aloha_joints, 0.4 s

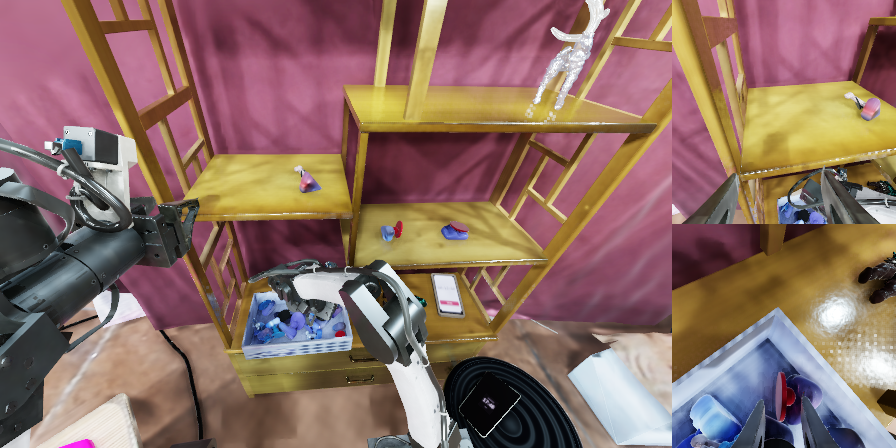R joints 41 122 85 -54 41 73, 368 -42 50, 43 -48 -77, -58 -80 18, 23. L joints 4 52 97 -54 14 2, 224 196 513, 97 -17 -15, -17 -98 0, 57. Camera -86 1 724, 77 -8 -63, -8 -100 3
[0.063, 0.901, 1.690, -0.945, 0.243, 0.038, 0.62, 0.715, 2.126, 1.491, -0.935, 0.708, 1.282, 0.25]

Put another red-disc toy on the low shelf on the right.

[0.063, 0.901, 1.690, -0.945, 0.243, 0.038, 0.63, 0.702, 2.144, 1.487, -0.916, 0.708, 1.231, 0.19]
